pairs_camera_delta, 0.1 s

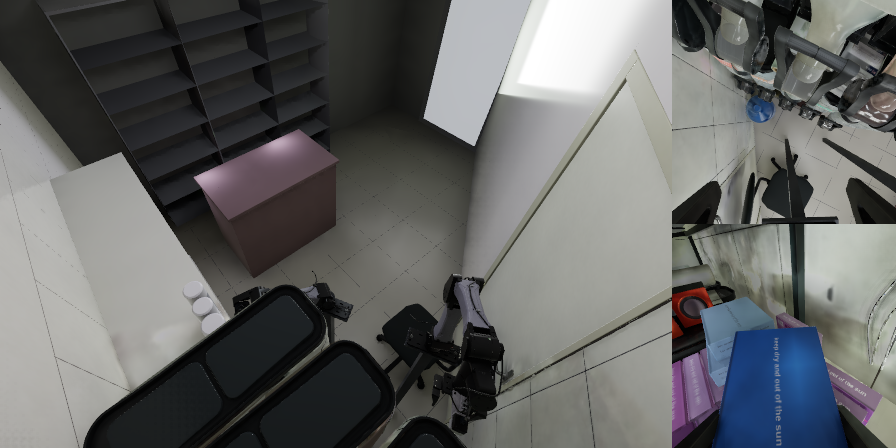R -418 656 1271, 8 89 -45, -99 11 3, 77. L 320 516 886, -19 88 44, -92 -32 24, 92. Camera 1526, 0 -64 -77

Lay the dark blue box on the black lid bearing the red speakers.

R: position x=-2 y=-12 z=-13 rotation rx=-2.7 ry=-2.1 rz=+1.1 grip=-3 | L: position x=+0 y=+0 z=+0
